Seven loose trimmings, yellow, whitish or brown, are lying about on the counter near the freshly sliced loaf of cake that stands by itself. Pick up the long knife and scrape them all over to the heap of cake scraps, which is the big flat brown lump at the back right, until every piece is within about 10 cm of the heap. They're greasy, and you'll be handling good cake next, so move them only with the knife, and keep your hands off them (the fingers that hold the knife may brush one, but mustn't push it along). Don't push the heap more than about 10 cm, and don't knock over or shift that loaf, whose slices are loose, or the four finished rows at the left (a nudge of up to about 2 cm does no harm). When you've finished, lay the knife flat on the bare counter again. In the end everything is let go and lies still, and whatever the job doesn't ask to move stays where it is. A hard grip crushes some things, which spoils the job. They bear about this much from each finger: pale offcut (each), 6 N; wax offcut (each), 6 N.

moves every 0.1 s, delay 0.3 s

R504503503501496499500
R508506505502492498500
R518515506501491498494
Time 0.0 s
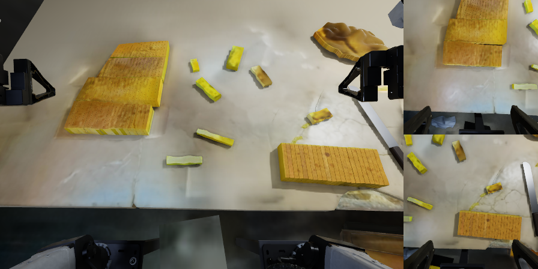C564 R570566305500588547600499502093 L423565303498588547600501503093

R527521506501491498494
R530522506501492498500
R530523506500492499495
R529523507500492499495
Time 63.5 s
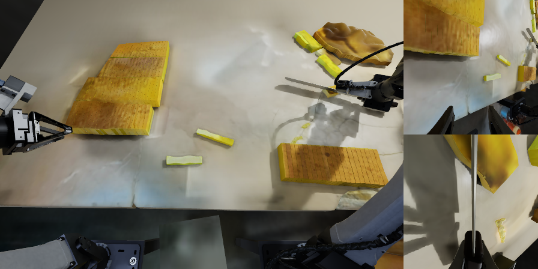C564 R636634350530585542530449581016 L421597300556574538579439501042

R468469473497502507490
R467474479497501505490
R464482481496501505490
R460489482495500505490
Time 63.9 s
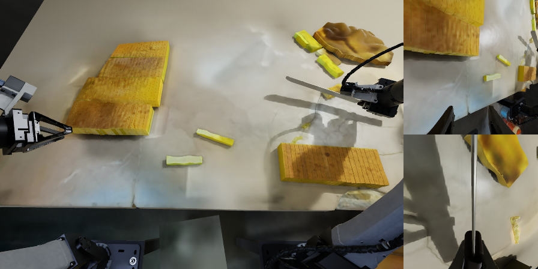C564 R631630341520591538536458583016 L421597300556574538579439501042

R457492480493500505490
R467494485495501503490
R470492485495502502490
R470492481494502502490
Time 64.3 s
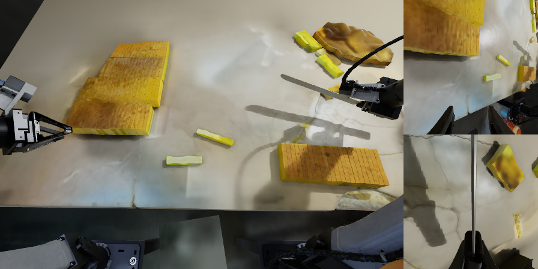C564 R619623333514593533537464586016 L421597300556574538579439501042

R464491477493502502490
R471492482494501501490
R470491483494501501490
R469492482493502501490
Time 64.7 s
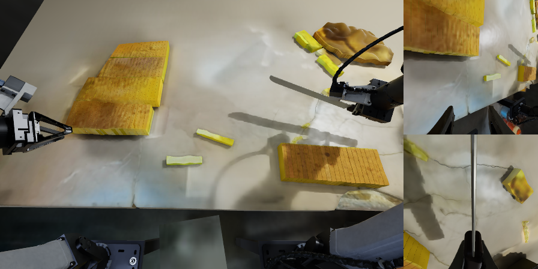C564 R610620329512595529538469587016 L421597300556574538579439501042

R467493481492502501490
R462494479493502502490
R462496478493503501490
R465499478494503501490
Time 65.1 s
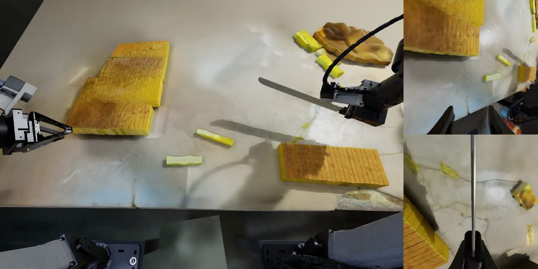C564 R598616323509597524537475590016 L421597300556574538579439501042

R464501478494503501490
R465502477494503501490
R463503475494503500490
R473503481495504500490
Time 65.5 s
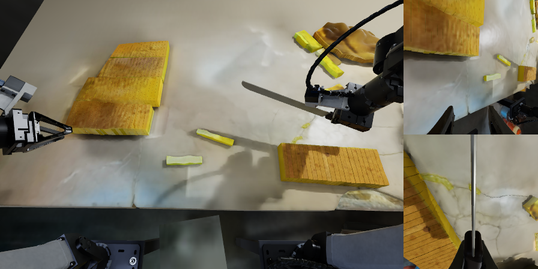C564 R588614318507598520536479591016 L421597300556574538579439501042

R474503482495504500490
R472503481495504500490
R465503477494503500490
R472502481495503500490
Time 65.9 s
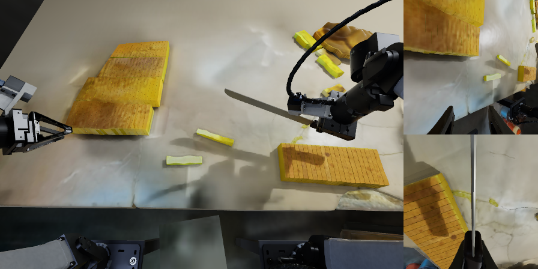C564 R576614311505599516536483592016 L421597300556574538579439501042

R474502481495504500490
R472503480495504499490
R466504477494503500490
R473503482495503500490
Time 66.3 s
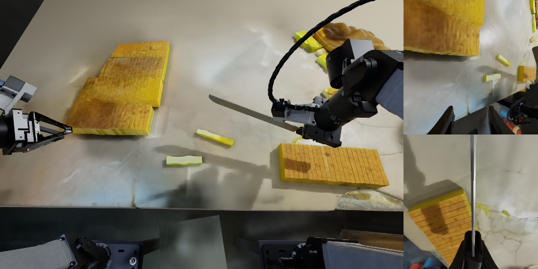C564 R565613305504599513536487592016 L421597300556574538579439501042

R475503481495504500490
R471503480495504500490
R464503476494503500490
R473503482495502500490
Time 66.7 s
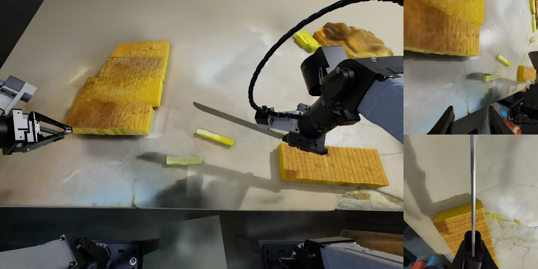C564 R556613301503599510535489593016 L421597300556574538579439501042

R475503482495504500490
R472504480495504500490
R465503477495503500490
R459505478496502501490
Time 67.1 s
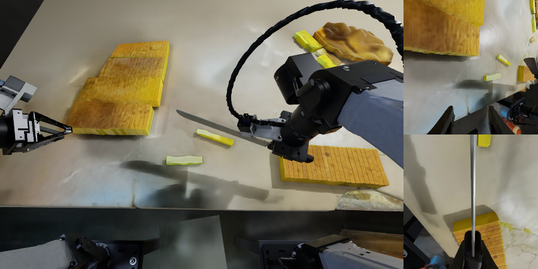C564 R546613295502600507534493594016 L421597300556574538579439501042

R460506482498503502490
R461508485499504502490
R462515486500504502490
R462521487500504501490
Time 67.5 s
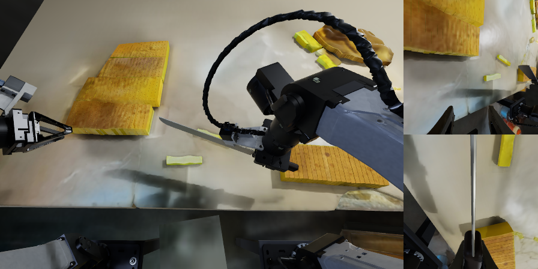C564 R534613289501600505532495595016 L421597300556574538579439501042

R463526488500504501490
R473522494500504500490
R478522494499503499490
R482522494499502498490
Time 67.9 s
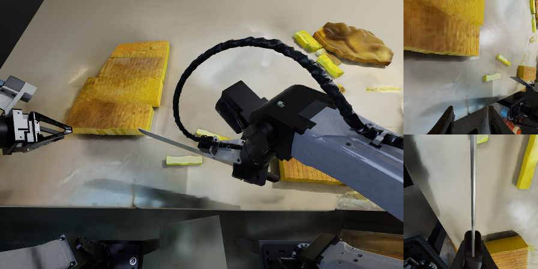C564 R523616283499600505531496595016 L421597300556574538579439501042

R484523491498501497490
R486522490498500497490
R489519493498500497490
R490517495499501497490
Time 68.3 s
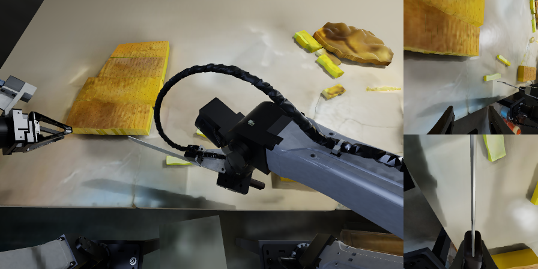C564 R516621280499600504531496595016 L421597300556574538579439501042

R493514497499501497490
R495513496499500497490
R497513496498500496490
R497514495498499496490
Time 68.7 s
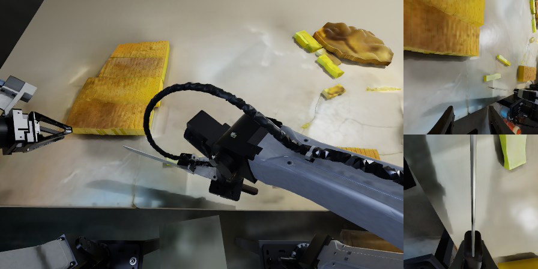C564 R512625277500600503530497595016 L421597300556574538579439501042

R496515494498499495490
R496514494498499496490
R498512496498499496490
R500510498499500496490
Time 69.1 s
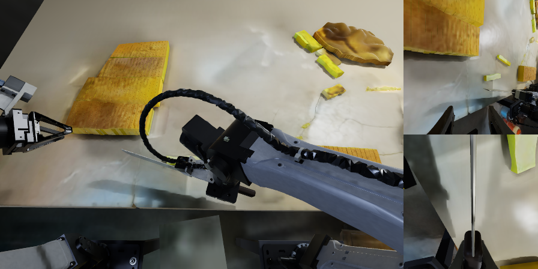C564 R512627276501600502529498596016 L421597300556574538579439501042

R500509498499500497490
R500509499499500497490
R500509499499500497490
R500509498499500497490
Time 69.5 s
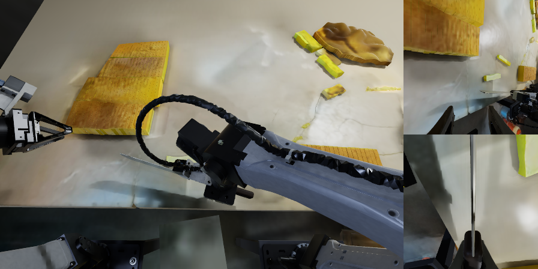C564 R511628275502600501528498596016 L421597300556574538579439501042

R501507499
R501504500
hold
hold
hold
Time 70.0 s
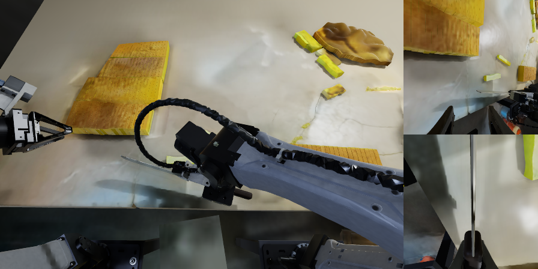C564 R510630275503600500527499596016 L421597300556574538579439501042

hold
hold
R498502500500501498490
R496505501
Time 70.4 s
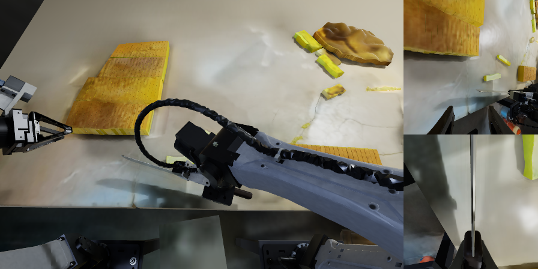C564 R510630275503600501528498596016 L421597300556574538579439501042

R494509501499500495490
R492510503499500494490
R492509505499500494490
R493505506500500496490
R502501508500502497490
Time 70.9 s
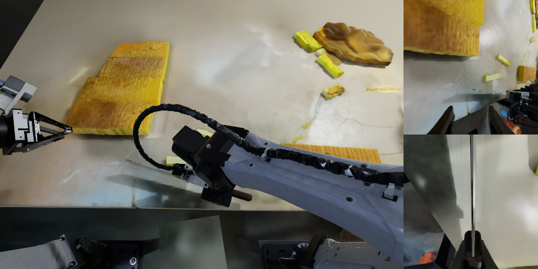C564 R510634274510600498528499596016 L421597300556574538579439501042

R508498509500502498490
R519497514500505498490
R528497518500506497490
R534497523500507497490
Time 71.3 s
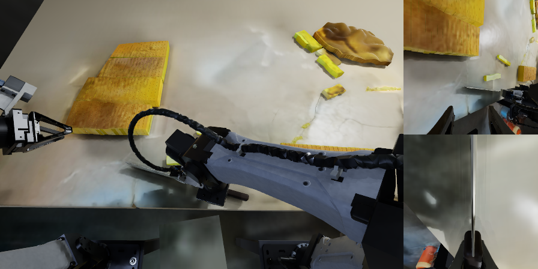C564 R510637275513599497528499596016 L421597300556574538579439501042

R537497524499506497490
R536496527499505497490
R534495530499504497490
R527495535498502497490
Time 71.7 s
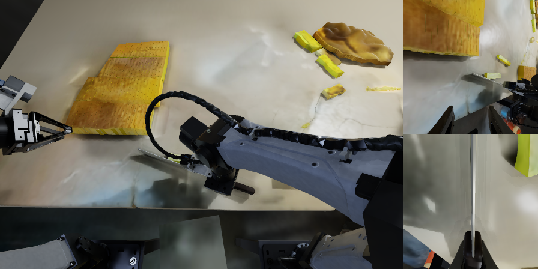C564 R516637281513599496536499593016 L421597300556574538579439501042

R520495540499502497490
R513496531
R511495530500499497490
R510495532502499496490
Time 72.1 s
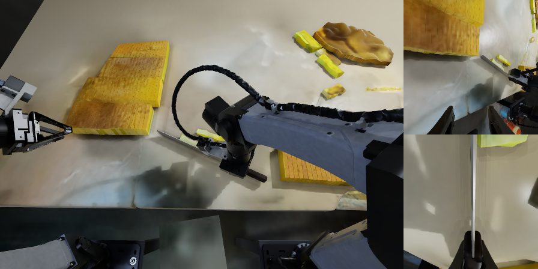C564 R525637292514599495544499590016 L421597300556574538579439501042

R509495535502500495490
R512495539506502494490
R513494541508503493490
R513494534507502493490
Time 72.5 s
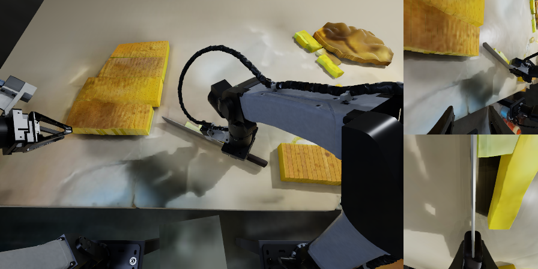C564 R527637303515599496546496589016 L421597300556574538579439501042

R516495535509504493490
R519495536510506492490
R524495536510508492490
R528495537510510491490
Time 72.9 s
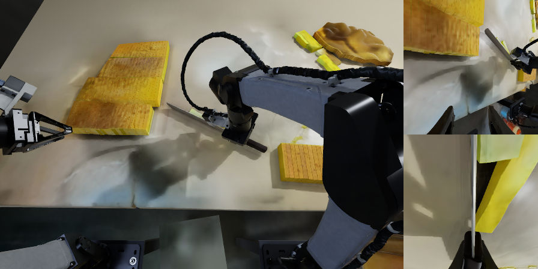C564 R529637315520598504548487587016 L421597300556574538579439501042

R532495532509512492490
R534495528508514492490
R536496523506515493490
R537496521505515494490
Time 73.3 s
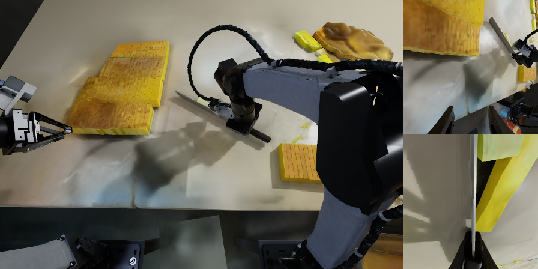C564 R534637324525596509553478582016 L421597300556574538579439501042

R538496518504515494490
R539495515503515494490
R539495513503514494490
R540495511502514495490
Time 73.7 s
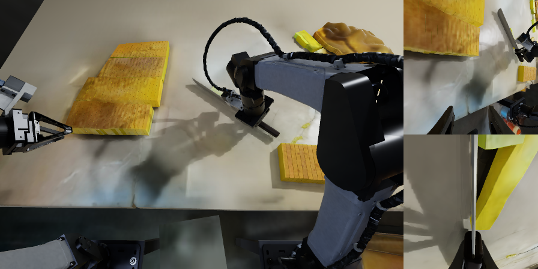C564 R544637330531595510563472572016 L421597300556574538579439501042

R541495508501514495490
R542495508501514495490
R543495506501513495490
R543495504501513495490
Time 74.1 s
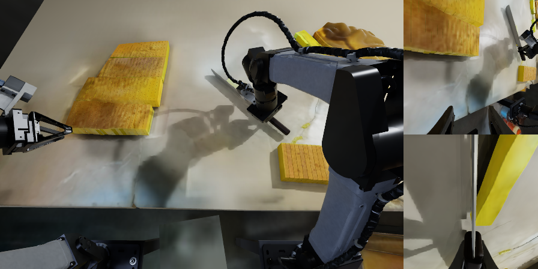C564 R554637334534594508572468561016 L421597300556574538579439501042

R544494502501512495490
R545494503501512495490
R544494502501512495490
R541494502501511495490
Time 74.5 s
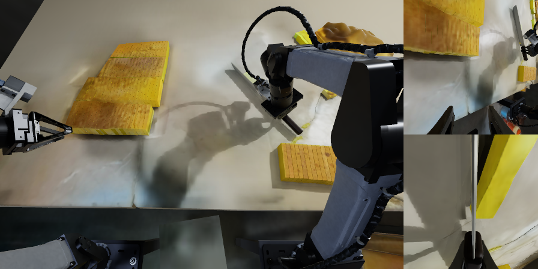C564 R566637335537593504579466550016 L421597300556574538579439501042

R533495502500508495490
R527495501500507495490
R523495501500505496490
R521495500500505496490
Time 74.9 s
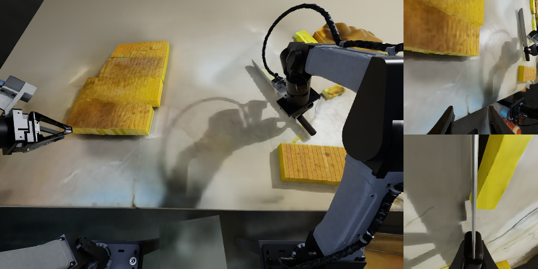C564 R578637335539592500584464540016 L421597300556574538579439501042

R521495500500505496490
R519495501500504496490
R516495501500503496490
R516495501500503496490
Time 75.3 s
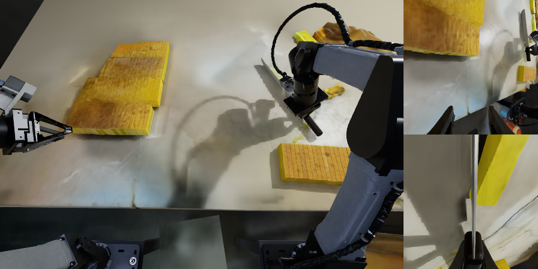C564 R584637335541591498586463536016 L421597300556574538579439501042

R516495501500503497490
R517496501500504497490
R515495501500503497490
R512495501500502497490
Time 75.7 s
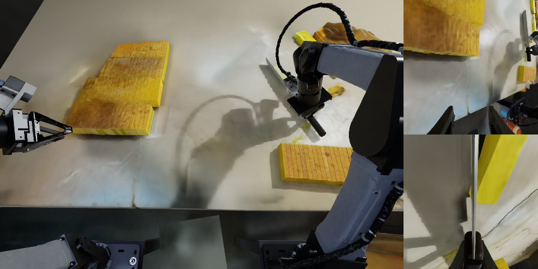C564 R586637335541591497586462534016 L421597300556574538579439501042

R509495501500501497490
R508495501500501497490
R508495501500501497490
R508495501499501497490
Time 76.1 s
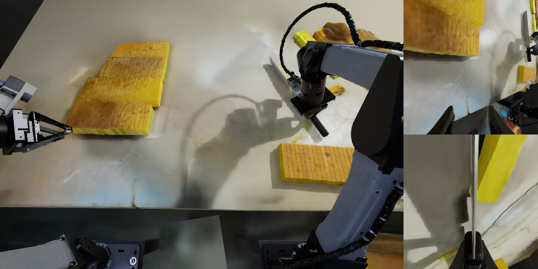C564 R588637335542591497587461532016 L421597300556574538579439501042

R507496501
R506497501
R503498500
hold
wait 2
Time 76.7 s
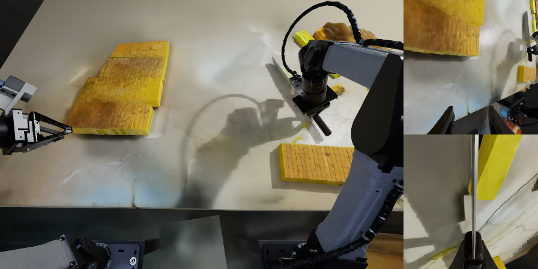C564 R590636335544590496586460531016 L421597300556574538579439501042

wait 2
R503501503501497500490
R507500505501494500490
R519500504501492498490
R530500503501490497490
R540500499501490496490
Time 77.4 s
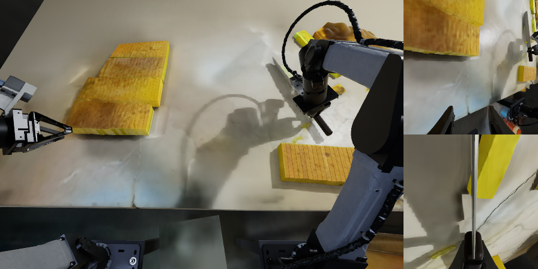C564 R591635335544590496586459532016 L421597300556574538579439501042

R545498497501489496490
R536495495500490496490
R535495493499489497490
R535495494499488497490
